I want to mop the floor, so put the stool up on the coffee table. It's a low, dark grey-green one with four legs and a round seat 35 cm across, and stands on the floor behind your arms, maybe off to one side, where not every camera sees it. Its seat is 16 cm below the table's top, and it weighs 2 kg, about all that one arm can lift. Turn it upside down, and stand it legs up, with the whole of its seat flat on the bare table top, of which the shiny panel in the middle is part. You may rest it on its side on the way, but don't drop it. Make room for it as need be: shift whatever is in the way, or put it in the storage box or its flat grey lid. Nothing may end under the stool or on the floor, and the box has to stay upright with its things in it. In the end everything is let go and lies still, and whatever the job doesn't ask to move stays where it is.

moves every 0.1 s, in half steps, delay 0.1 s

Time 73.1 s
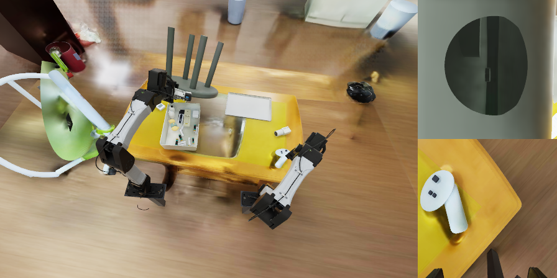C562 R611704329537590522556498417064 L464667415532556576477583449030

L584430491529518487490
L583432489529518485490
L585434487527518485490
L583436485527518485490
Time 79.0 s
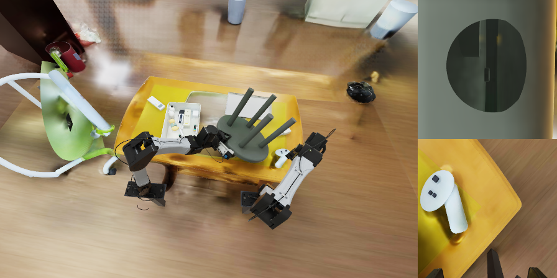C562 R611704329537590522556498417064 L532712368577548542458588478030

L492534501495498509490
L492532501495498509490
L492532501497498508490
L492532501497498508490
L492534501497498508490
L492534501497498508490
L492534501497498508490
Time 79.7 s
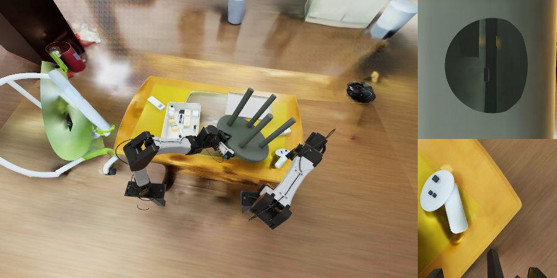C562 R611704329537590522556498417064 L532713368577548542458588478030

L492532501497498508490
L490532501497498508490
L490532501497498508490
L490530501497498508490
L490530501497498508490
L491536511498496504490
L492542521502494498490
L490560519500494502507
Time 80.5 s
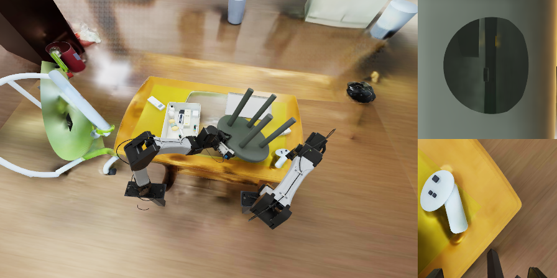C562 R611704329537590522556498417064 L532714369578547543459589478030

L488570517495494511500
L483580512490496519516
L483588508487496526516
L482580504486496524508
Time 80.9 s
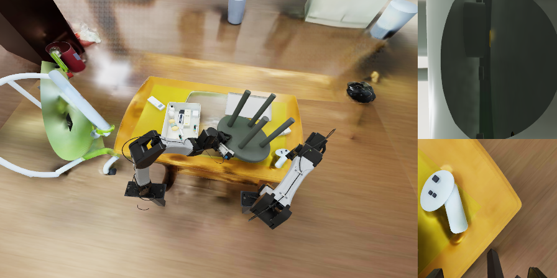C562 R611704329537590522556498417064 L533720370577547543459588478041

L486568503488496521515
L490556505490496519514
L490558505488498521506
L494550505490498517500
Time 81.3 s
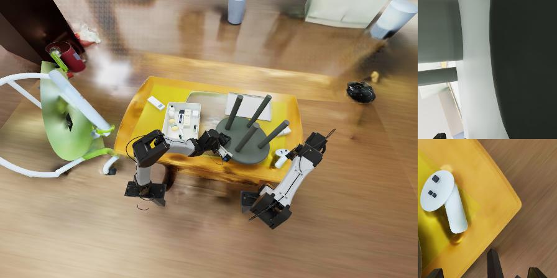C562 R611704329537590522556498417064 L531729370572556542451583473060

L499536506491498513506
L499532506493498513505
L497534506493498513500
L496534504493498511500
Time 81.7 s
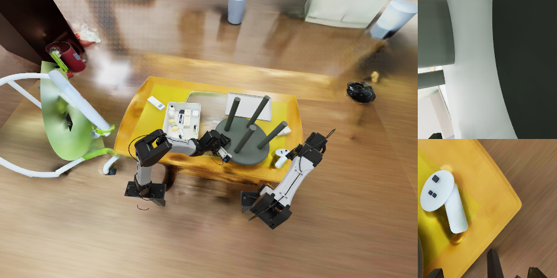C562 R611704329537590522556498417064 L530732370569560540448580471066

L496534504493498511500
L496532504493498513500
L496528504493498511500
L497524506495498509500
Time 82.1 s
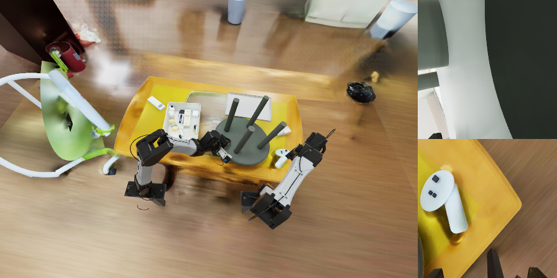C562 R611704329537590522556498417064 L530735370568561539446579470066

L497520506495498509500
L497520506495498509500
L497520506495498509500
L497520506495498509500
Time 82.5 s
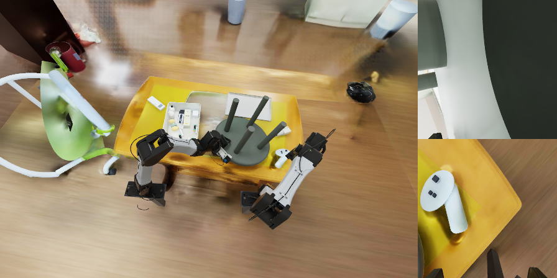C562 R611704329537590522556498417064 L530735370568562539446579470066

L497520506495498509500
L497520506495498507500
L497520506495498507500
L496520504495498509500
L497520506497498508500
L497520506497498508500
L497520506495498509500
L497520506495498509500
L497520506495498507500
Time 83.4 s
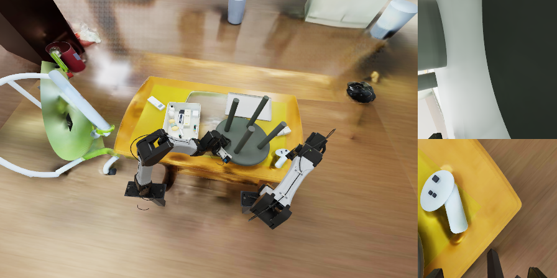C562 R611704329537590522556498417064 L530735370568562539446578470066

L496520504495498507500
L496520504497498508500
L495520507497498508500
L497520506495498507500
L494540505493498511500
L492560503491498515500
L486574499488498521507
L479574496485498526507
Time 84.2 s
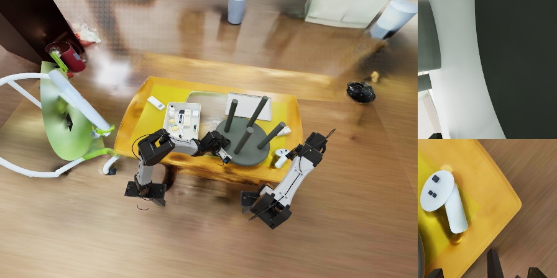C562 R611704329537590522556498417064 L530739370566564538444577469068

L469556489485498526509
L464536486485498526505
L451536477483498526500
L439538470483498528500
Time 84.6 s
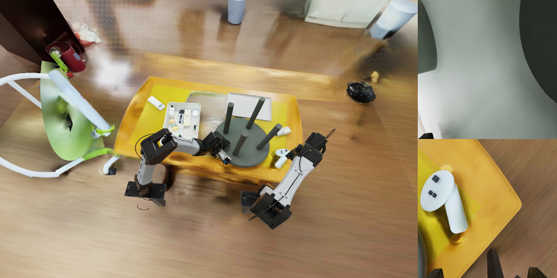C562 R611704329537590522556498417064 L529743369561571536438570466079

L428536463483498526500
L421534460485500526500
L417524456486500522500
L417512454488500517500
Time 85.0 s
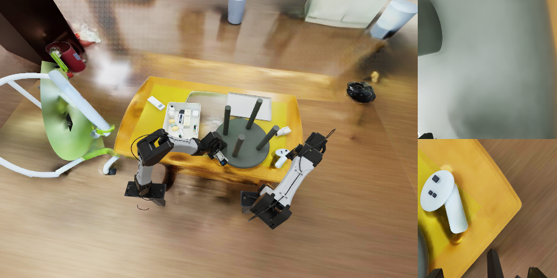C562 R611704329537590522556498417064 L523743366555576533433564463079

L419492456490500515500
L412496451488500519500
L400524444483500528500
L398538442479500532500
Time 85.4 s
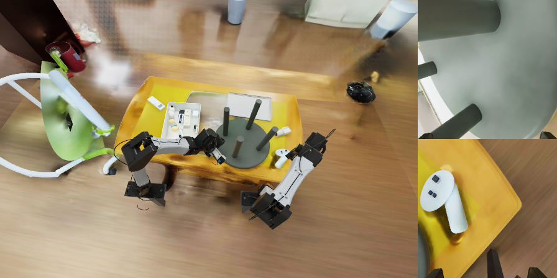C562 R611704329537590522556498417064 L519727364561571536438571466079

L404534446481500532500
L410526449481500530500
L417522452481500530500
L423518458481500530500
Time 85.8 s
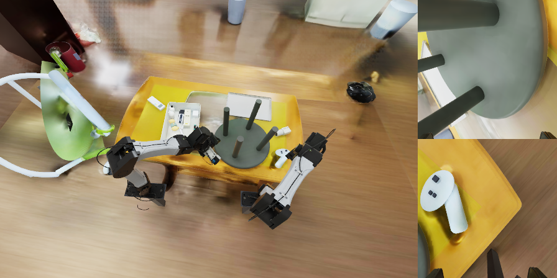C562 R611704329537590522556498417064 L511717359560572536437569465079

L440522468483500526500
L455522476486500522500
L460540478484500524500
L460558478483500526500
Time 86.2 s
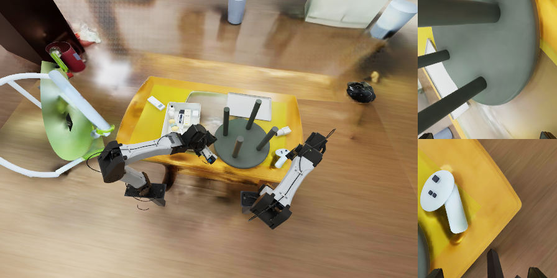C562 R611704329537590522556498417064 L507709357559572535437569464079

L462566480483500526500
L464568480485500526500
L464568480485500526500
L464570480485500526500
L464570480485500528500
L464570480485500528500
L464570482485500528500
L464570482485500526500
L464572480485500526500
L464572480485500528500
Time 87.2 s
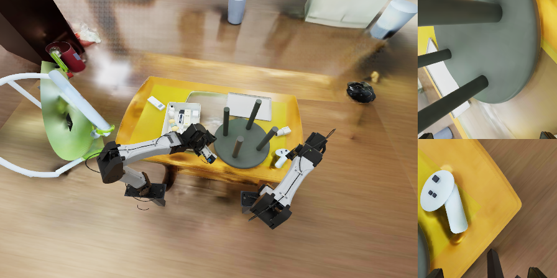C562 R611704329537590522556498417064 L506708357559572536437569464079

L464572480485500528500
L464572480485500528500
L464572480485500528500
L464572480485500528500
L470566483486500524500
L476558486488502519500
L481548490490502515500
